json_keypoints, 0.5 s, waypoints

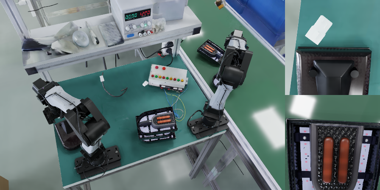R 211 -510 98, 8 -34 -94, -95 -32 4, 78. L 214 381 103, 18 4 -98, 20 -98 0, 78. Camera -425 224 1031, 55 -20 -81, -34 -94 0
{"right": {"points": [201.5, -469.2, 210.6, 257.5, -494.3, 96.3, 164.4, -526.1, 100.1]}, "left": {"points": [191.8, 376.2, 220.8, 223.7, 332.6, 103.0, 203.9, 428.8, 103.0]}}

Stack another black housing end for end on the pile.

{"right": {"points": [202.6, -479.2, 208.6, 261.0, -505.9, 95.9, 166.7, -533.6, 96.5]}, "left": {"points": [192.3, 376.0, 221.2, 224.2, 331.6, 103.5, 205.1, 428.6, 103.2]}}
